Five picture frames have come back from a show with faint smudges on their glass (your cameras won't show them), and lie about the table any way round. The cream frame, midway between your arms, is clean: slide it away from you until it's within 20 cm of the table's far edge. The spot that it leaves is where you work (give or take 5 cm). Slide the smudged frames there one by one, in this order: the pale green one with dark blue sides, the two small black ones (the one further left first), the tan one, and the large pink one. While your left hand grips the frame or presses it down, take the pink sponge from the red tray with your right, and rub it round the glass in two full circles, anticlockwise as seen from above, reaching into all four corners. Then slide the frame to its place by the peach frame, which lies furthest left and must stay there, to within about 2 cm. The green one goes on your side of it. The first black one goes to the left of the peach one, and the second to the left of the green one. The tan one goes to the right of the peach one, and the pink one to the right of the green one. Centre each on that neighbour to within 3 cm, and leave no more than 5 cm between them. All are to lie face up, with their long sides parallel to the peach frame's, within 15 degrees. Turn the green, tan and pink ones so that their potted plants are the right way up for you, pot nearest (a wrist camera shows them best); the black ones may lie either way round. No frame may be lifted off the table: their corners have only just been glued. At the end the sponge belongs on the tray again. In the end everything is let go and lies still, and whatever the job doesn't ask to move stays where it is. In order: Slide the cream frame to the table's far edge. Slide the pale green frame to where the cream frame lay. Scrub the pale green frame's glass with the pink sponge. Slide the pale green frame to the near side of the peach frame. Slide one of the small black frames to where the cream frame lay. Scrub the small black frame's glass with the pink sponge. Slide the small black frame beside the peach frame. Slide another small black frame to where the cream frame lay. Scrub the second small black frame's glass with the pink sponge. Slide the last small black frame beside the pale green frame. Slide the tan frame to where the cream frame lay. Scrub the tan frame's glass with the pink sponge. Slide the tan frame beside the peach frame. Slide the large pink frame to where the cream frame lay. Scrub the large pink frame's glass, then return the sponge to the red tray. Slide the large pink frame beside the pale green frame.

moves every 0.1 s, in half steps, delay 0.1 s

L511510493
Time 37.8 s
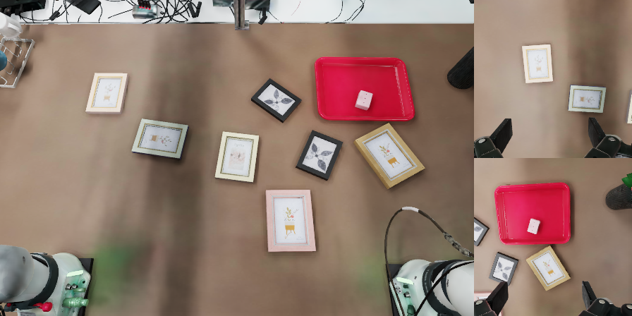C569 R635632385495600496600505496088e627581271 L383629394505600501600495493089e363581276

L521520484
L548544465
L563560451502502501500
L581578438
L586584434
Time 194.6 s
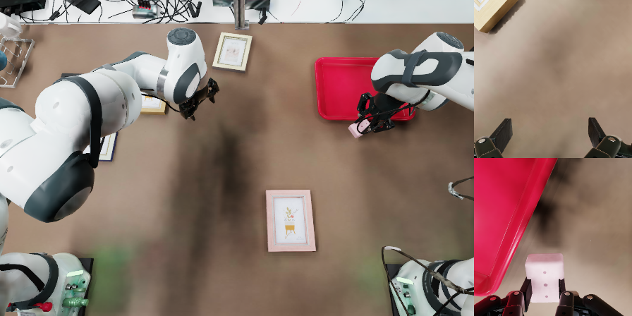C569 R595730361475596487546500411035e608587279 L465734379501600500574499568089e414610287

L585500408503564499500
L587500405503564499500
L589500406503564499500
L587498409501564498500
L587500409501562498500
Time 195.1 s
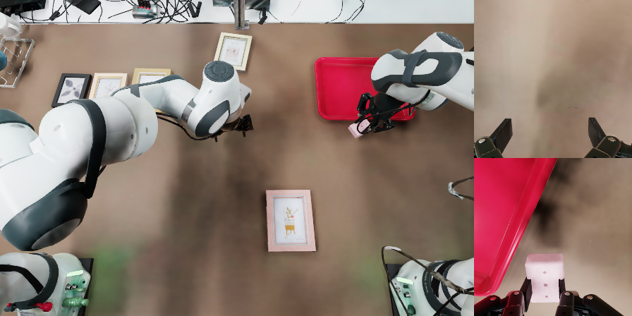C569 R595730361475596487546500411035e608587279 L490734352503600500599497512089e417607279

L589500408503562499500
L591500409503564499500
L591502409503564499500e520520493
L590502411502564501500
L589500413502562501500
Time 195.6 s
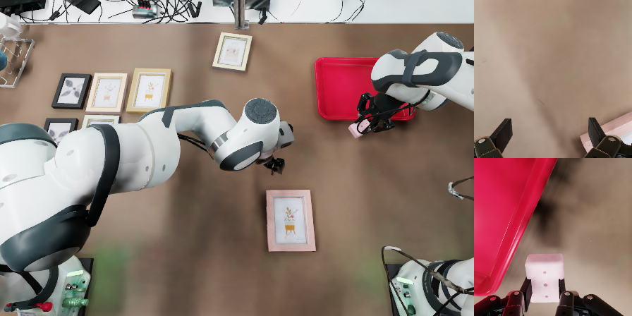C569 R595730361475596487546500411035e608587279 L514734326504600500587496451089e421610273

L591500409503562499500
L592502408503564499500
L591502409503564499500
L590500416503560499500
L588500419503558499500
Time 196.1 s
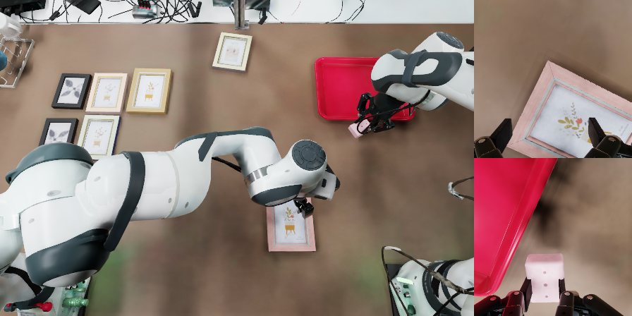C569 R595730361475596487546500411035e608587279 L538734300505600499543497410089e429619269

L576500428503550502500
L566500441503544502500
L549512459502532501500
L538524471500522500500
L518530489501512498500
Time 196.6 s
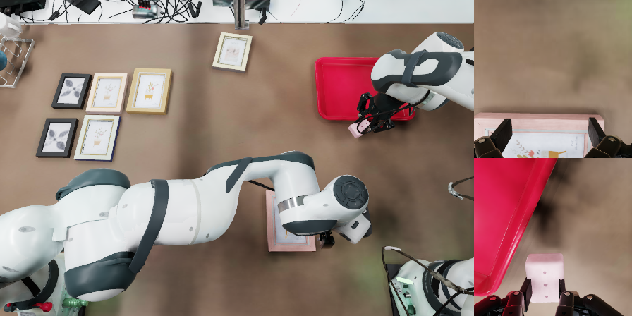C569 R595730361475596487546500411035e608587279 L555736282505600499503499400089e437634264

L508524498
L501508503
L500502504
L502500504
L502500504
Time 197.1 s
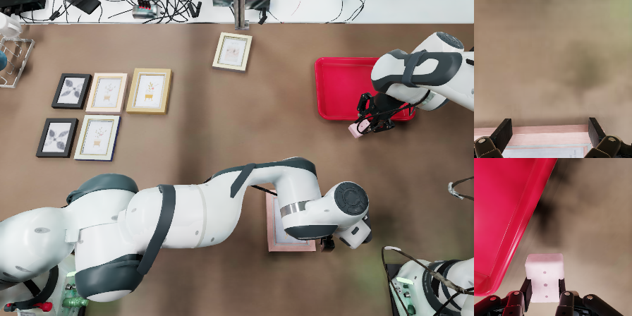C569 R595730361475596487546500411035e608587279 L556740281506600499499499400089e439639264

L502500504
hold
hold
hold
hold
L502506504
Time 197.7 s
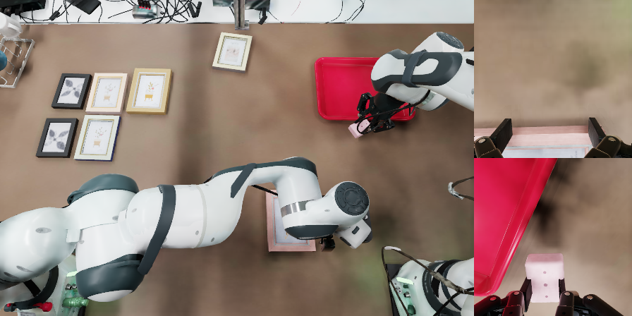C569 R595730361475596487546500411035e608587279 L557740281506600499499499400089e439640264

L508514507499498497500
L506526506
L503532502
L494524499
L487514499
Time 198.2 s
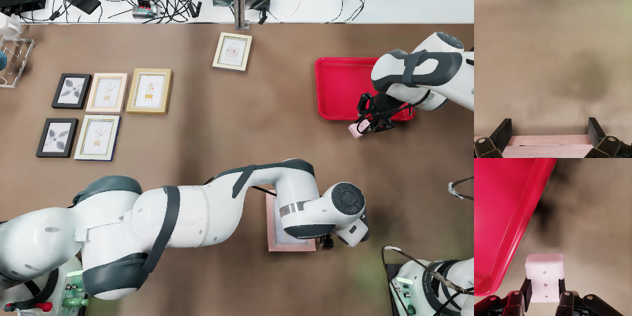C569 R595730361475596487546500411035e608587279 L557745282507600499500499400089e439642264

L479506497501506498500
L475504495500510500500
L464502486500520500500
L454500483500530500500
L445498483500532500500
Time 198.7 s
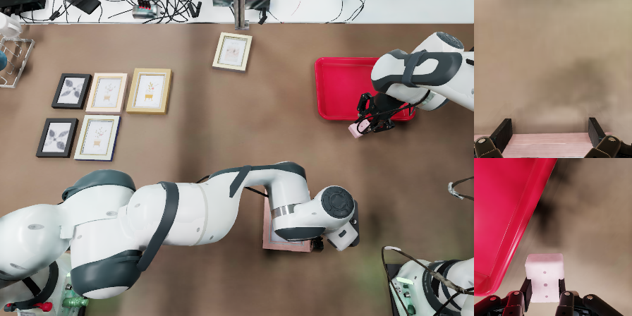C569 R595730361475596487546500411035e608587279 L551747280506600499488500401089e437635265

L444498489500532500500
L445500491500534500500
L444502493500534500500
L444500498499534502500
L444498500499534502500
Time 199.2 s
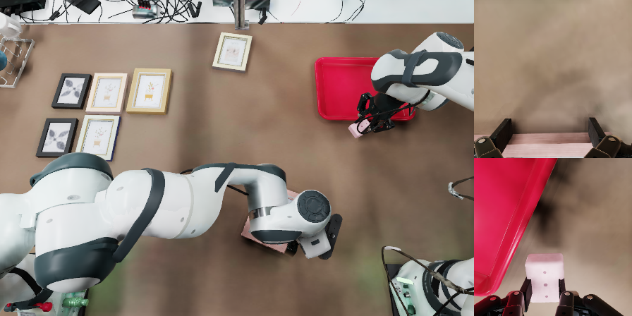C569 R595730361475596487546500411035e608587279 L537747278504600497458500409089e431622268

L444498505500534500500
L443500507502534501500
L443500511502532501500
L445498515502532501500
L444498521500534500500
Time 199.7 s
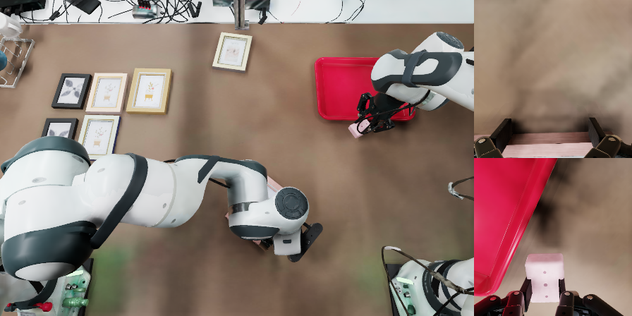C569 R595730361475596487546500411035e608587279 L523747280502600498431499427089e425613272

L442500524500534500500
L445500531500532500500
L446500534502532501500
L453498538502528501500
L457498542500522500500
